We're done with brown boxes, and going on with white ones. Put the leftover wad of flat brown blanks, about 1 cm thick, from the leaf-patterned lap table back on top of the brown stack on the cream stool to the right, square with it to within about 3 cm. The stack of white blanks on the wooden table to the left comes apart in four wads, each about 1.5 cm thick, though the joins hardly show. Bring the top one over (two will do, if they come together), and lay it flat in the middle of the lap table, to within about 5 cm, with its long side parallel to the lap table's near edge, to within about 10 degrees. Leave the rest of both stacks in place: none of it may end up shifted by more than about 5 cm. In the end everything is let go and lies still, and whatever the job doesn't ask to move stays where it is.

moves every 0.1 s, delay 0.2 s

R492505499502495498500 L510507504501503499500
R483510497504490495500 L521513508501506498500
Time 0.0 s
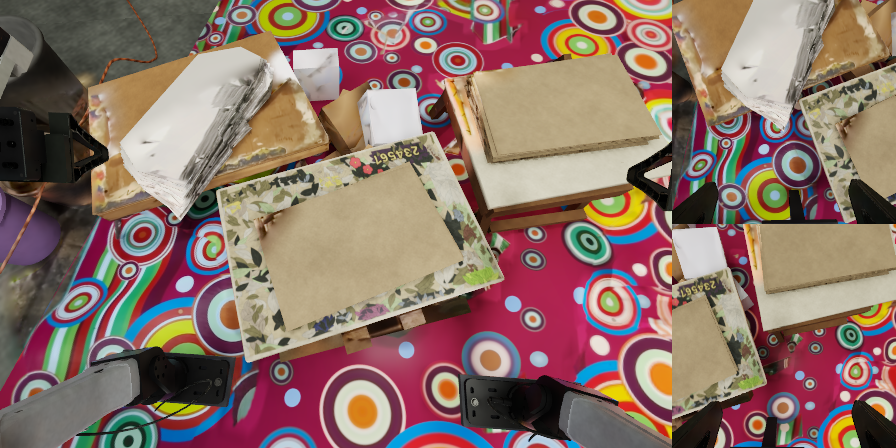C570 R596584291505588548600498493093 L420584303505589545600498493092

R467519493507481491495 L540524515503511496500
R456521489510475487495 L554529518504513494500
R451525485512471484494 L563534518503515492493
R452528486512471482500 L566535518503515490493
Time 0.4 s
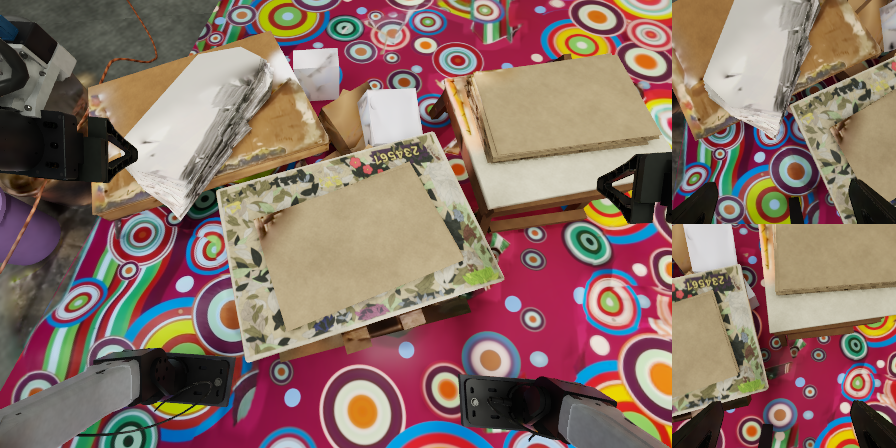C570 R589589291502585552600494506090 L428590308510588546599498483092

R454530485512472480494 L566536518502516489493
R456531484513473479495 L567540518499517489500
R459531480514474478494 L568544519497517489495
R463530478515476478500 L569544519496518489500
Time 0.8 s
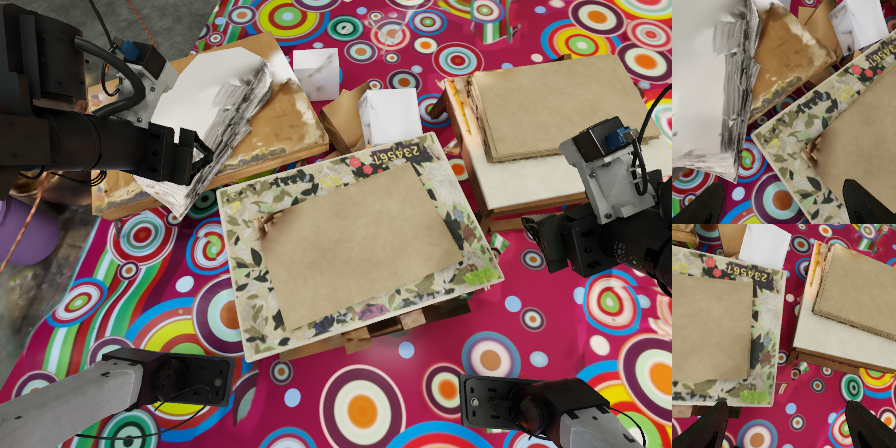C570 R570600288495577563589475538083 L449602316526584548593492463083

R467529474517477477494 L569543517495518489495
R470529472518479477495 L569542517495519489500
R475527470519481478494 L570542517494520489495
R478524470520484479500 L570540517494521489500
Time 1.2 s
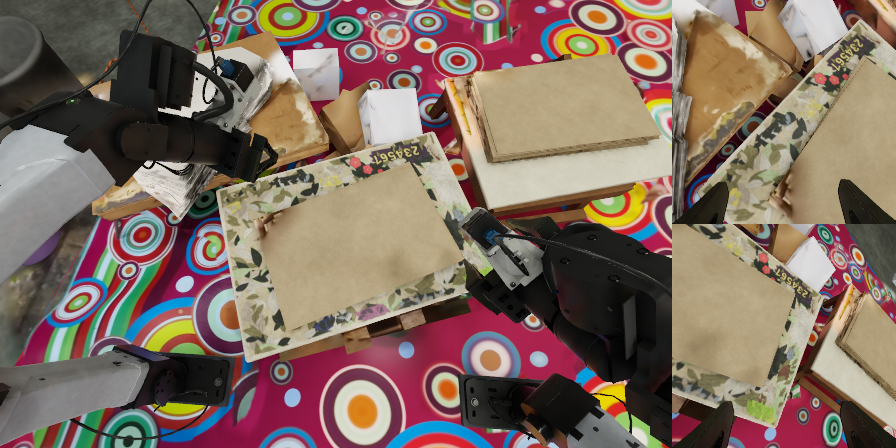C570 R554610280487570570568455557076 L468615324540582541584485448078

R481521469521486481495 L569532520496521488500
R482518469522488484500 L568525521498521488500
R482518467523489486494 L555526510500517490500
R481519464523489486500 L543530500501513492500
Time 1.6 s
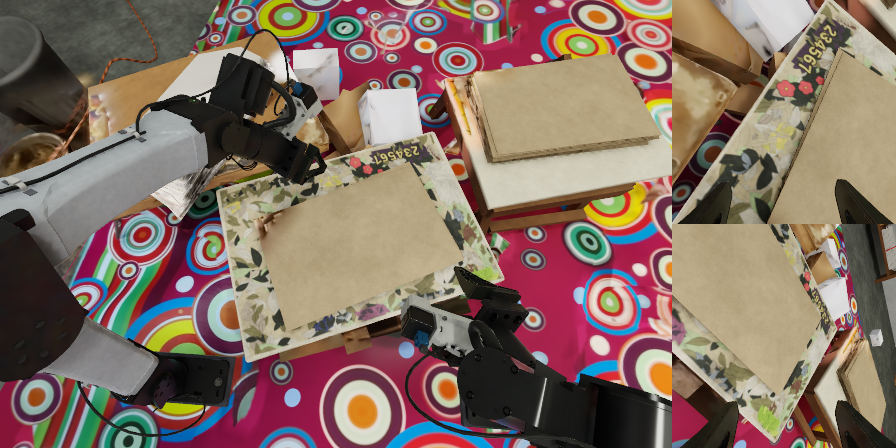C570 R541623265479561576531430565069 L492635330554581523570472434073

R481520462524489488495 L529530488501508494500
R478518462524489492500 L519534479499505496500
R478523472522492498495 L513532473496503499500
R477528480519493503500 L511525474496502499500
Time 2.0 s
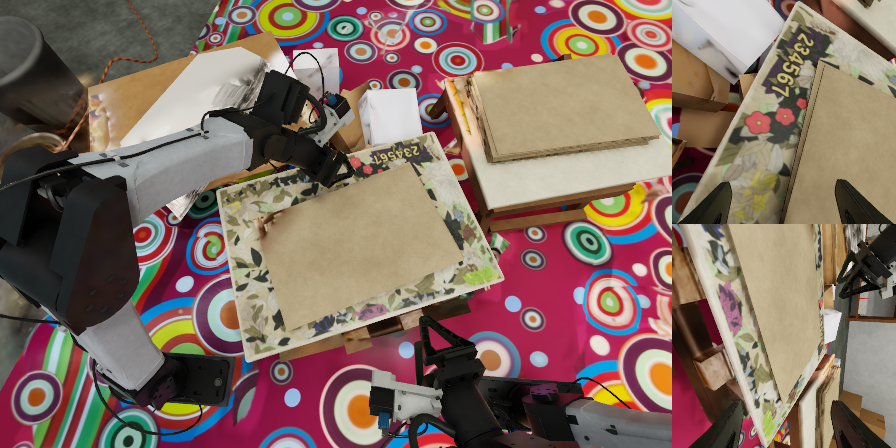C570 R533634250476551582496415552063 L504644332563576519559469425073

R482530493515496507500 L509514483497501499500
R490532503513497505500 L505507491
R496527510512499503500 L503502497
R499523512512499500500 L503501498
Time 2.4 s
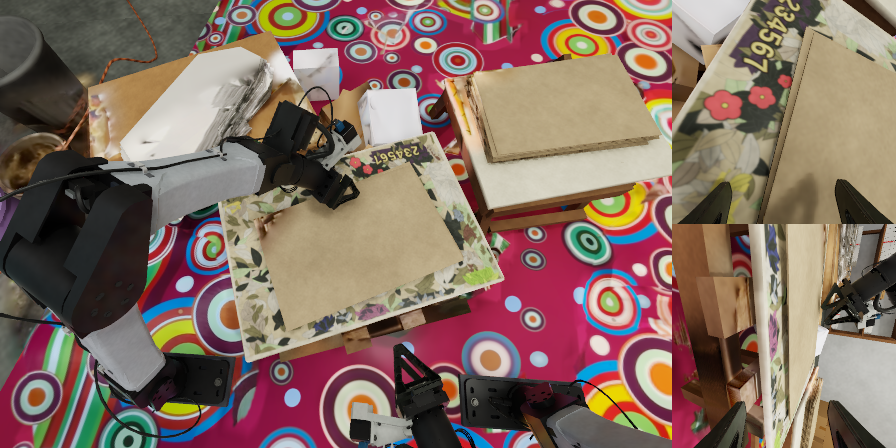C570 R526647244471539588490408537059 L507651325563576515557468424073

R501514512511499499500 L503501498
R503508510510499497500 L503501498
R503501507508499497500 L502501498
R502497505506500497500 L502502497
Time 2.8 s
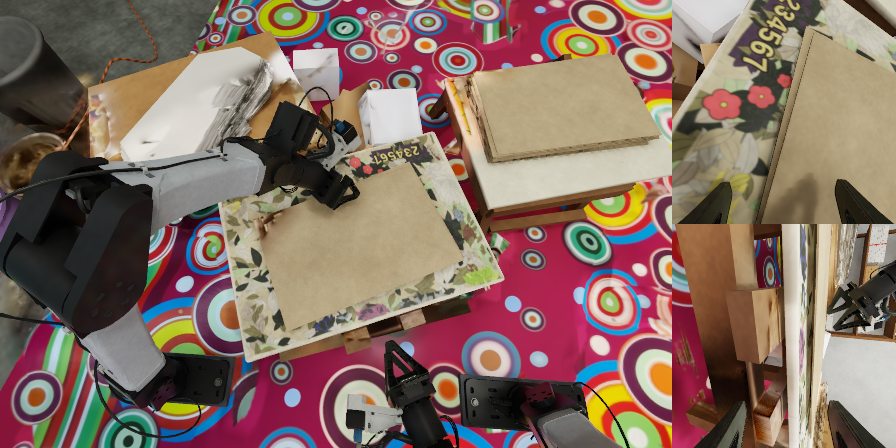C570 R524657246468532589494405532059 L507651325563576515557467425073

R502495504505500499500 L501501498
R501495504505500500500
R501495504504500500500
R502495504504500499500
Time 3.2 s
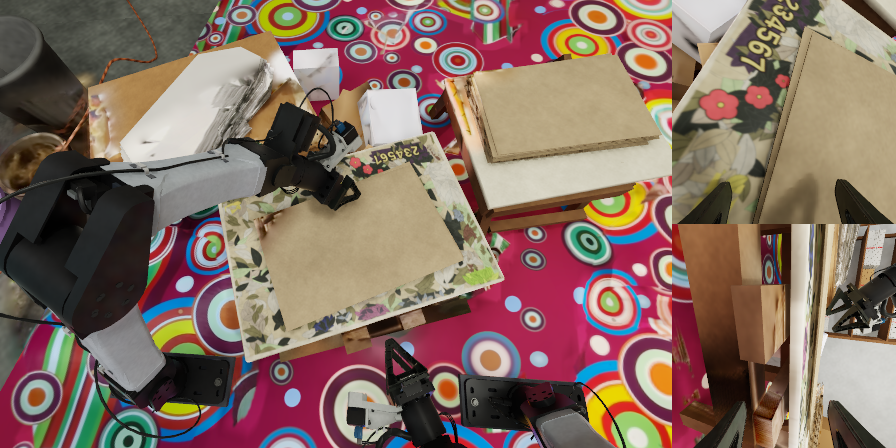C570 R524658246468531590492405530059 L507652325563576515557467425073

R502496503503500499500
R500497501
R500498501
hold
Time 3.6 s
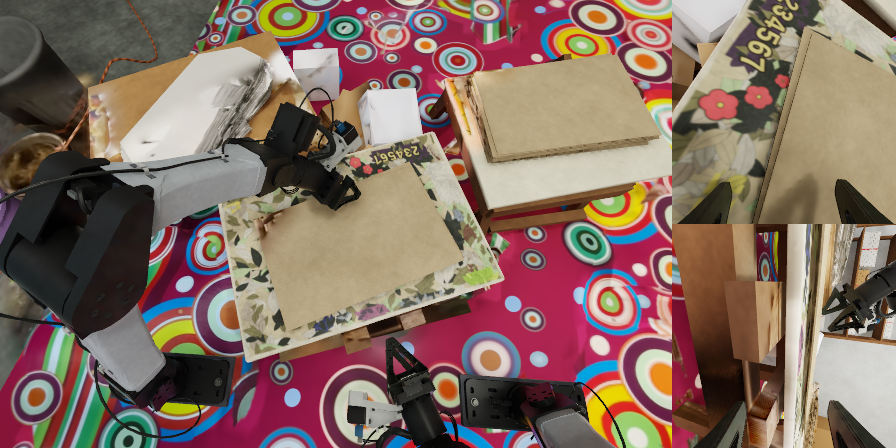C570 R524657247469528591491404527059 L507652325564576515557467425073

hold
hold
hold
L501504497501501498500
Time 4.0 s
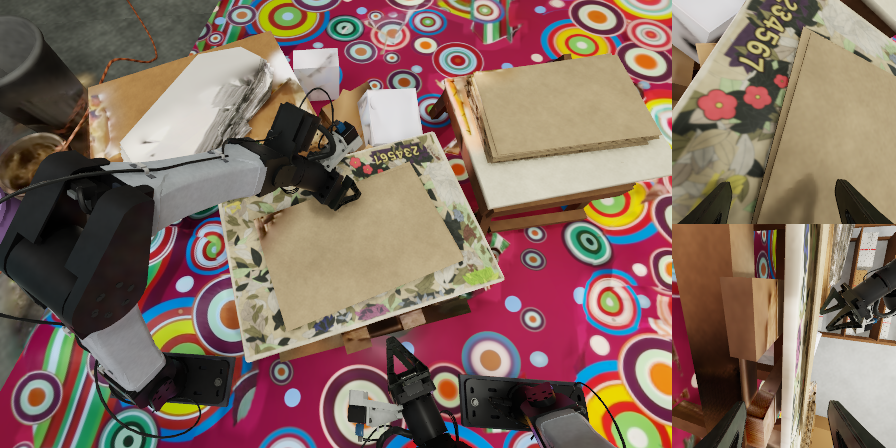C570 R525657248469527591490404526059 L508652324564576515557466425073

L501506494503501496500
L501509489504502495500
L501508486504503494500
L502505481503504493500
L501506476502504493500
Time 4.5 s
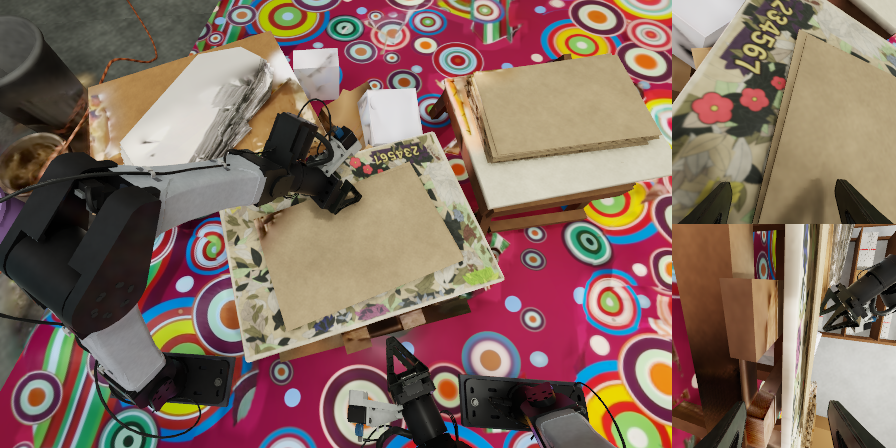C570 R525657248469527591490404526059 L509653324568571518554468422073

L502505471501505493500
L503505468500506493500
L505505464498506494500
L507505462497505496500
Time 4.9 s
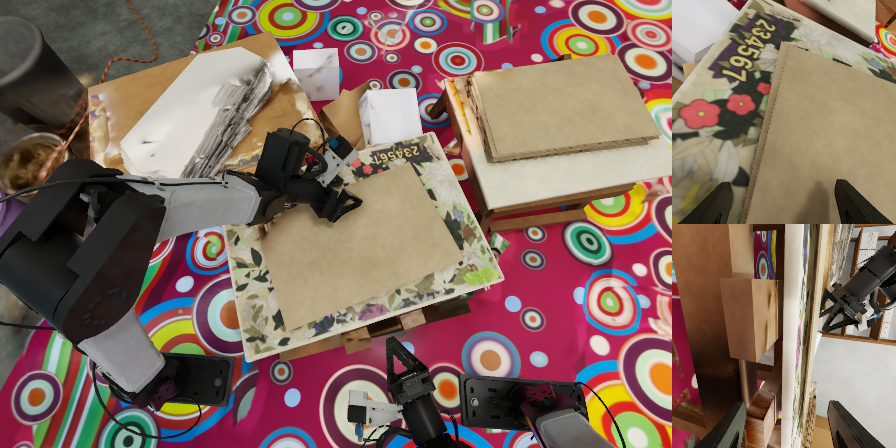C570 R525657248469527591490404526059 L509653322575562522549470418073

L509505457495505498500
L512505454493506499500
L513505453493506500500
L512504454493505500500
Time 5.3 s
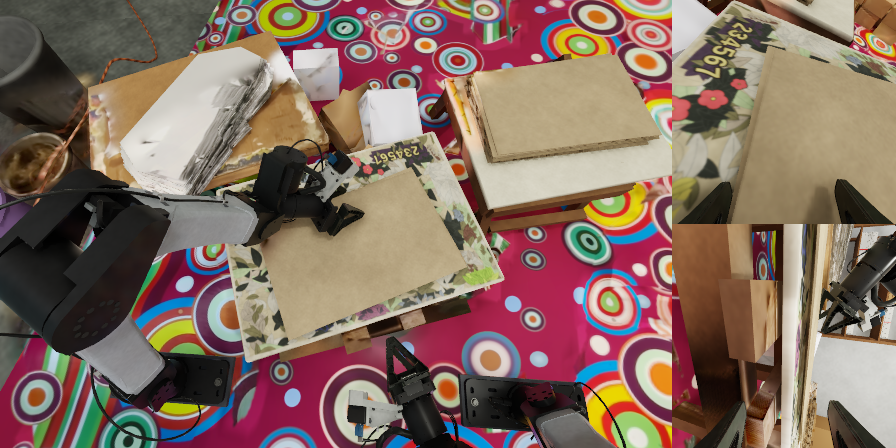C570 R525657248469527591491404526059 L511653314579556522544472415073

L512504453493505500500
L511504454493505500500
L510505457493504501500
L508505460493504501500
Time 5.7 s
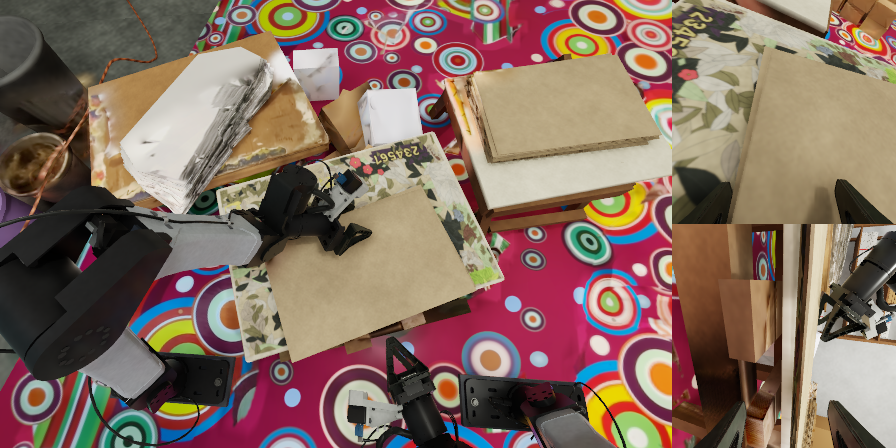C570 R525657248469527591491404526059 L515653304581556519540471413073

L505505469493503501500
L502505477494502501500
L499505482494502501500
L499505482494502501500
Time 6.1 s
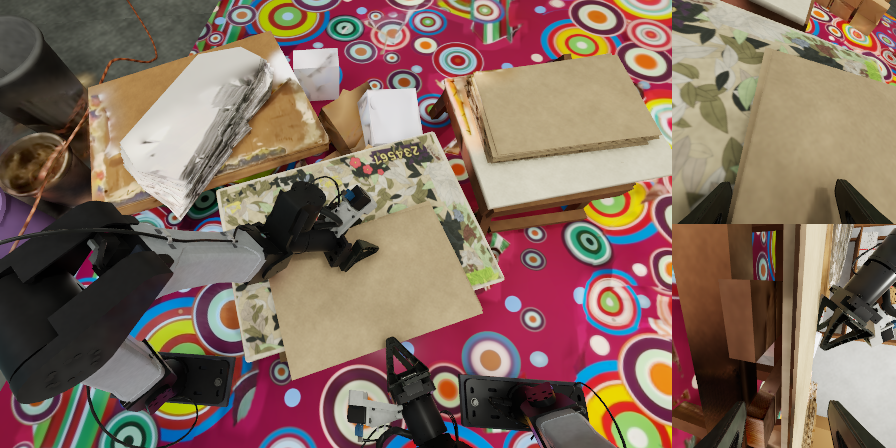C570 R525657248469528591491404526059 L517653297581556516538471412073

L499505482494502501500
L499505482494502501500
L499504485494502501500
L500504490496502501500
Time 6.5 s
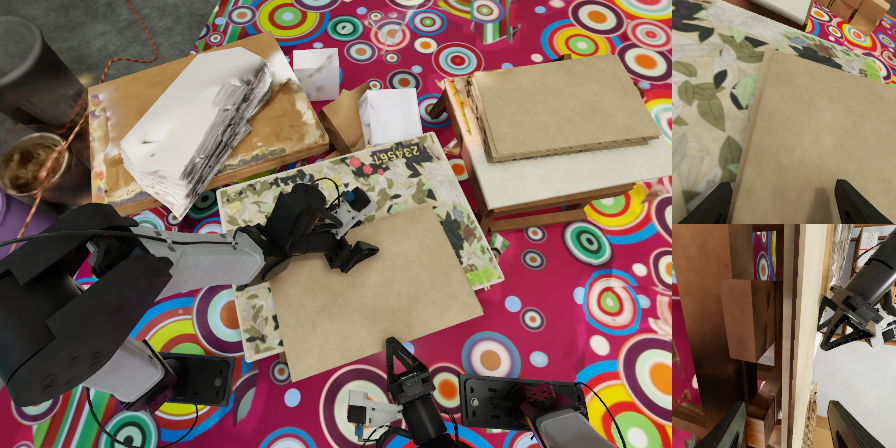C570 R525657248469528591491404526059 L517653296581556516538470412073

L499504492497502501500
L499504494497502501500
L499504494
L500504495
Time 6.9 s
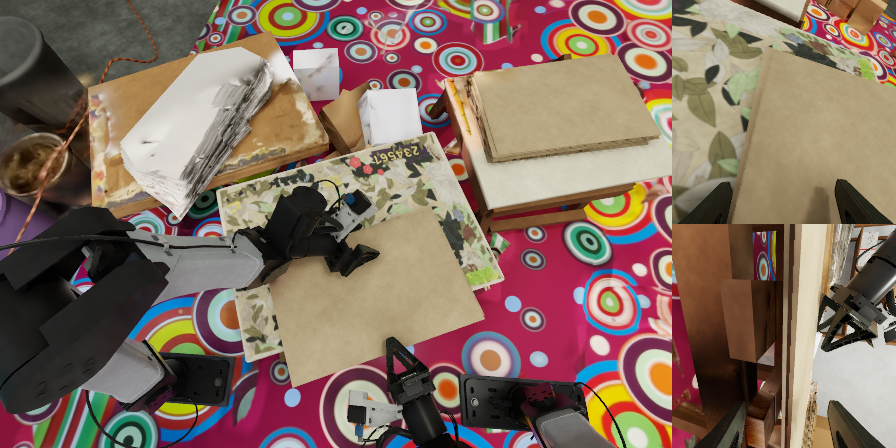C570 R525657247469528591491404526059 L517653294581556515538469413073

L500504496
L500504496
L500504496
L500504496
L500504496
L499504496
L500504496
L500504496
L499504496
R500500502500500500495 L495496505494498500500
R499500504500500500495 L490489514490495499500
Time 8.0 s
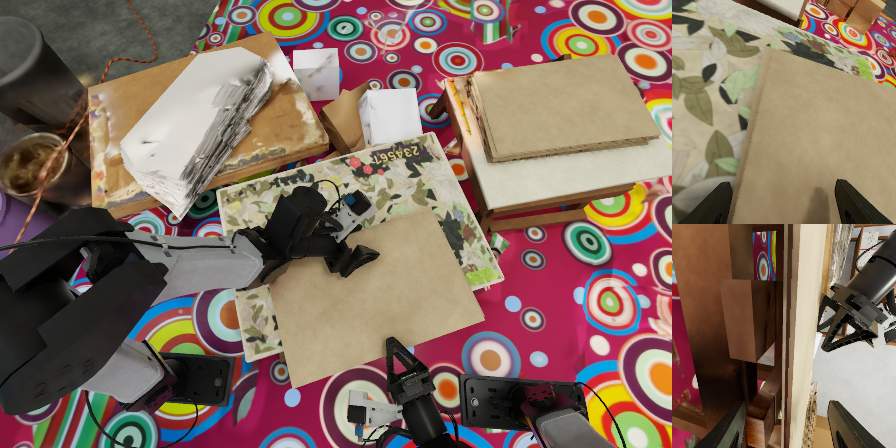C570 R525657247469528591491404526059 L517653294581557514537468413073

R499500507 L484466526490494498500
R499500509502498497500 L482445538494493497500
R500500511502497494500 L478427552502492495500
R501501512504497491500 L481410565512493492500
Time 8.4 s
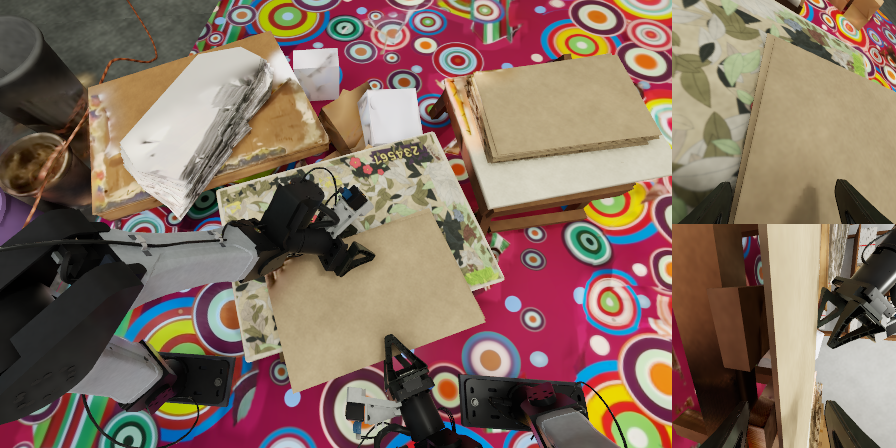C570 R523657249468527591498404528055 L513652292578562504540455420073

R501502511504496489495 L471414576518491491500
R500503510504496488495 L458430578521489492500
R503506508504496486460 L444453578520486495500
R503508506503497487460 L437464576519485498500
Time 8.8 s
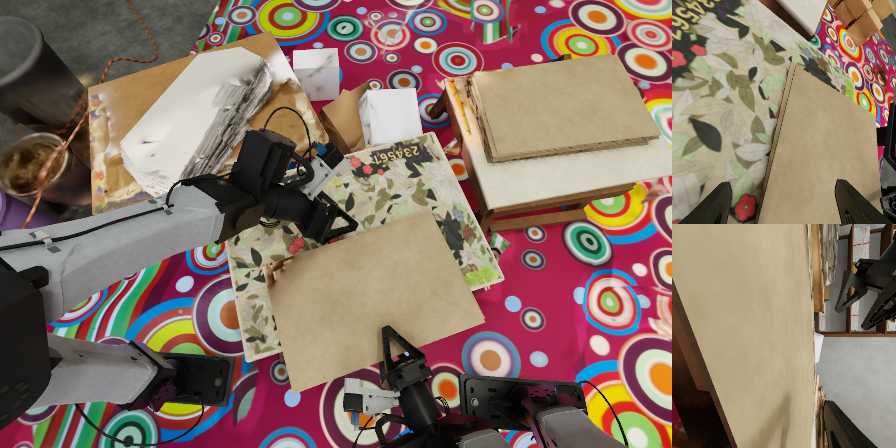C570 R522655252466526590503404529053 L506638302578563504546448428073

R503505504504499490470 L434466577520485499500
R503508503500499494483 L433469577520485500500
R502509501496499497486 L431475576518485502505
R503510500495499497487 L428481574516484503505
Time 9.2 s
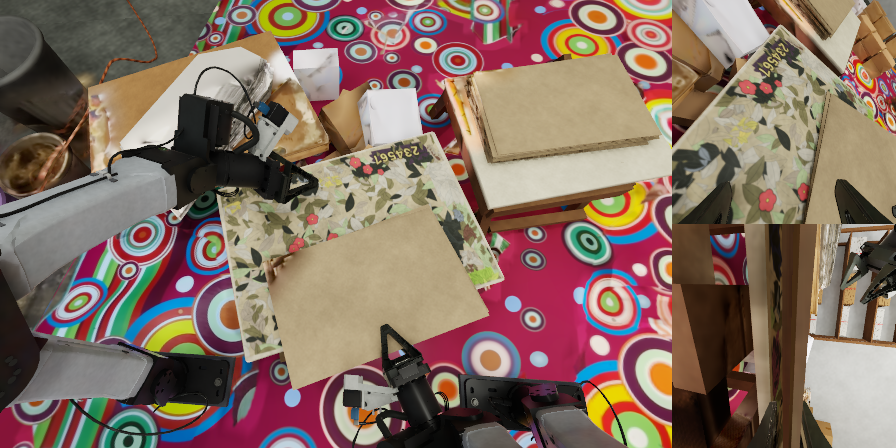C570 R522653254466523591493403521016 L485631323578558523557449435073

R502505500494498497487 L426481574516484504505
R502500500494498498487 L424480574516484505500
R501494501494498498490 L422479573515484506500
R500490502495498498489 L421480572514483507500
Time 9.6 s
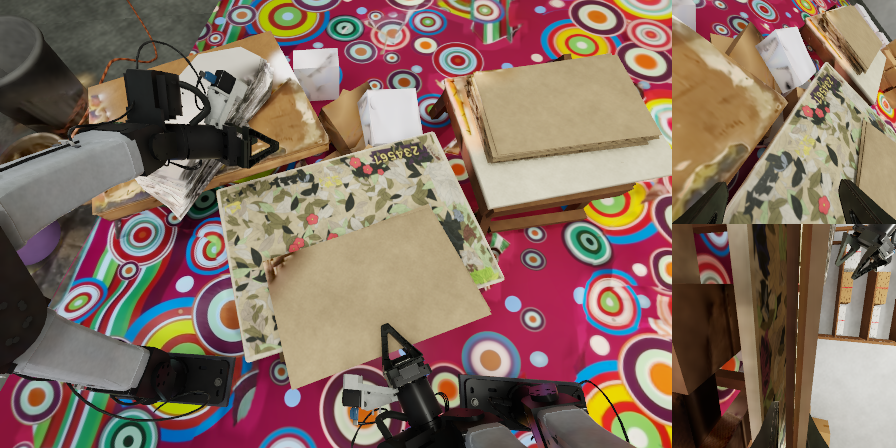C570 R522651255467521592493402520013 L465630341573556538567450445079

R497475506495498498490 L419480571514483507500
R494460508497498498490 L417481570514482508500
R494448519500500500490 L414482570513481508506
R494442529503502501491 L412483569511480509506
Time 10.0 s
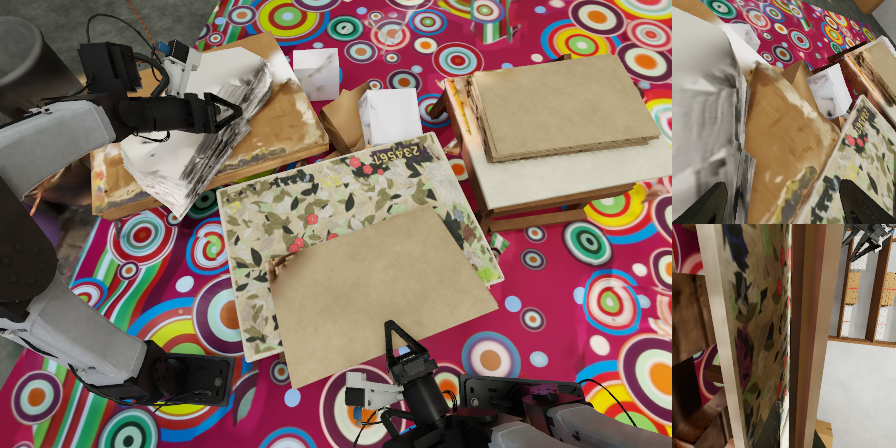C570 R523645256467527590491404525011 L446629359566555551575452454080

R502444549508506501491 L414484565510480509505
R509450564510509500491 L415484560510480509500
R516460573510509497491 L427483549509482509500
R520471575509508492491 L437483540509484509500
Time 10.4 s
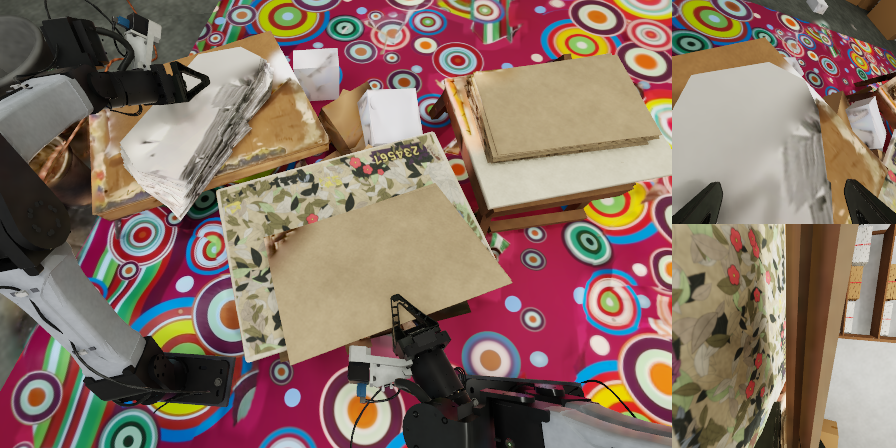C570 R525631268469527591497404527011 L426629378557553562582455464087

R522475573507504493491 L452483528508488509500
R522477571506501495491 L462484520508491509500
R526474568507497499491 L466484515508492509500
R529469567508495502491 L467484514508493509500
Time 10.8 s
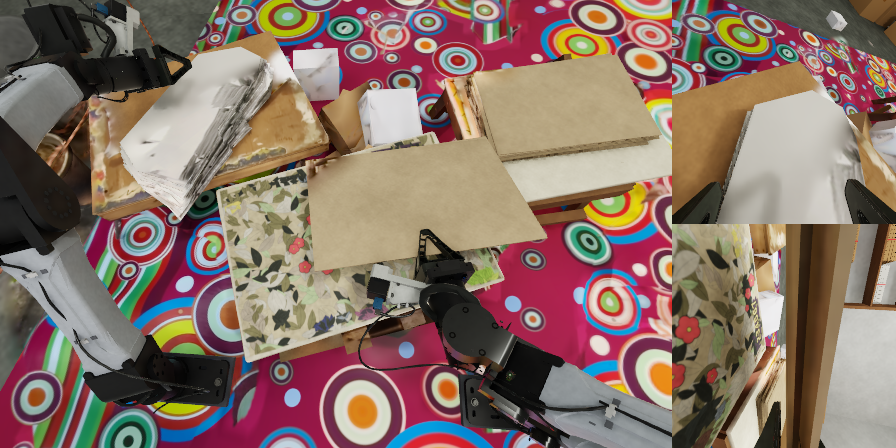C570 R540627293488523597496403523011 L417629386551553568585455471087

R536471561507492503491 L467484514508493508500
R540474556507490503491 L467484514508493508500
R542475553508487503491 L472486511507494508500
R543474554509486503491 L482491507504496506500
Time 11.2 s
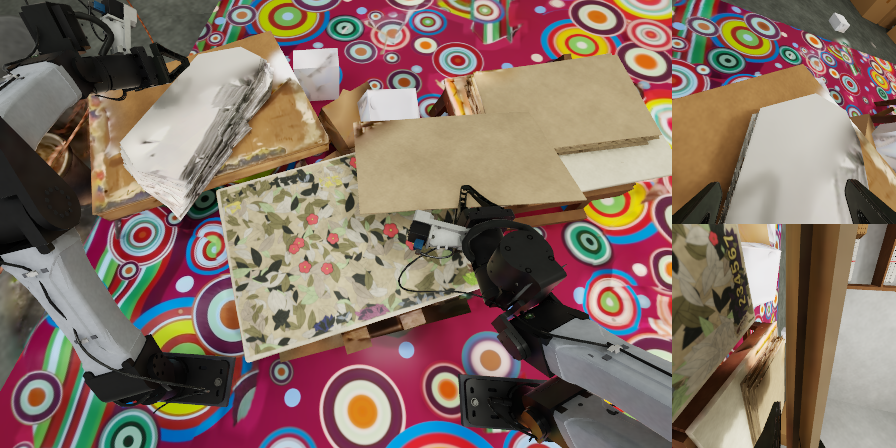C570 R561627312497525597497403525011 L414628387549553570586457472087

R544472555510485502491 L493496504503499504500
R545471555511485501491 L499499502
R547470555511485500491
R550471555511486499491 L502502500
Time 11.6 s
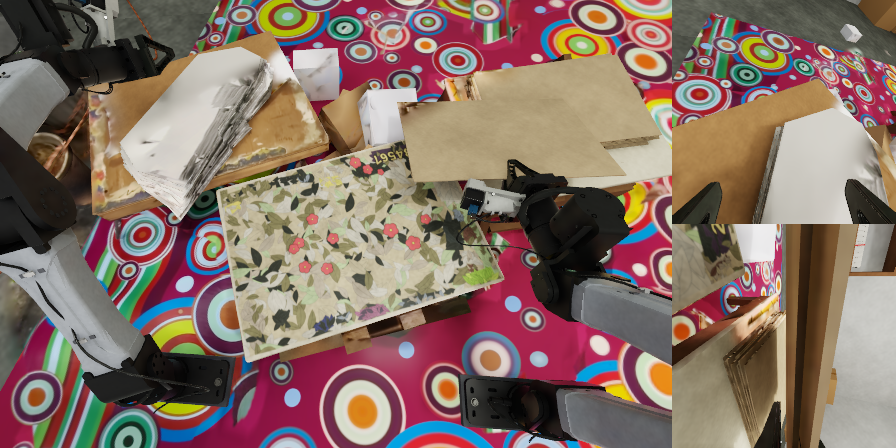C570 R585630326497527596501404527011 L408624390542552574589463475087

R553472555511486499491 L502502499
R555475554510487498491 L502501500
R555478552509488498491 L502501499
R555478551509489497491
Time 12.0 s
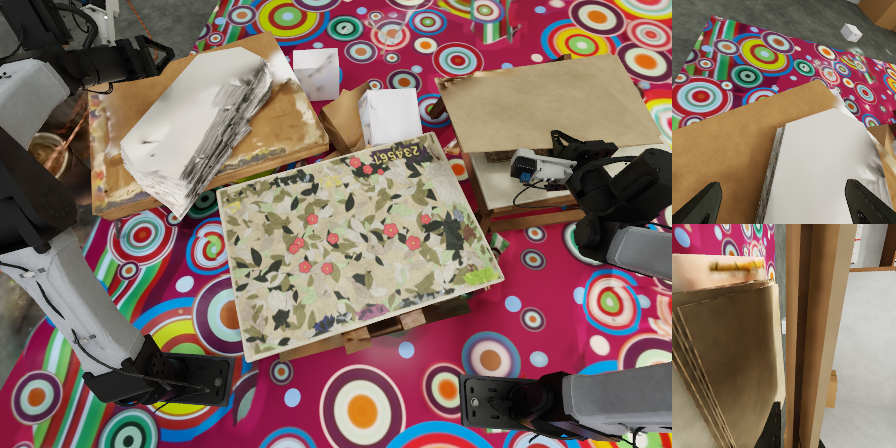C570 R608630342493524597503403525011 L408625390542552575590464474087

R544484544508489497491
R533490537507490496491 L502501499
R514499526505490496491
R501505519504490496491
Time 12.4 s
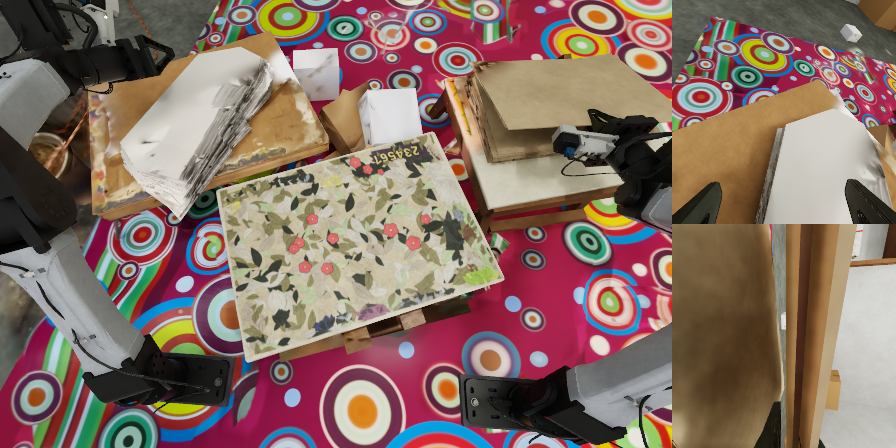C570 R630633355491524597504403525011 L408624390542552575590464474087

R494499513504491497491
R492495510504492499491
R492493509503493501491
R492492509503493501491
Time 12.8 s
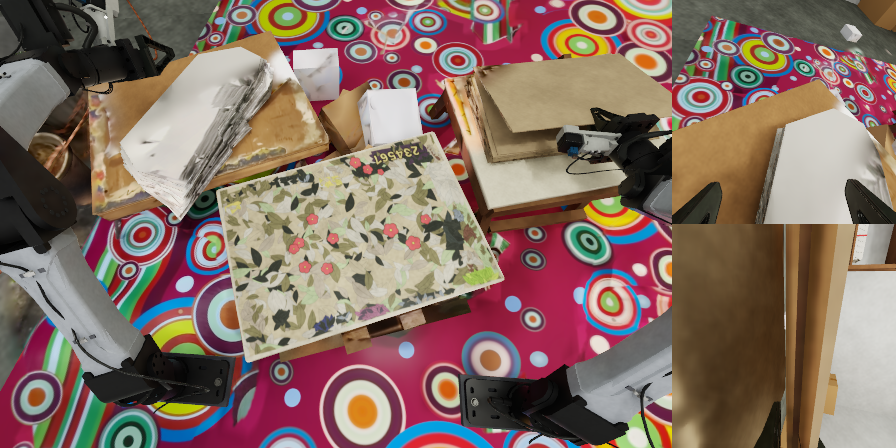C570 R634636358489525596499403525011 L408624390542552575590464474087

R492492509503493501491
R492492508503493501491
R493492506503494501491
R494492504503496501491
R496491503503498501491
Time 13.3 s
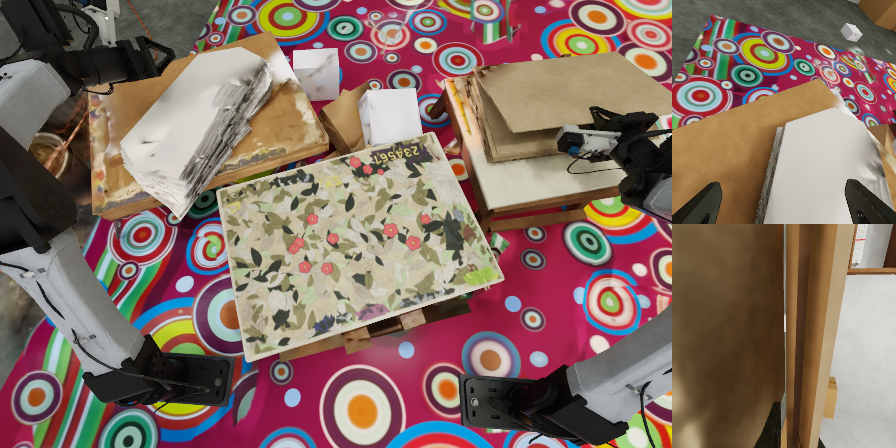C570 R634637359487524596498403524011 L408625390542552574590464474087

R498492503
R500492503
R501493503
R501494503
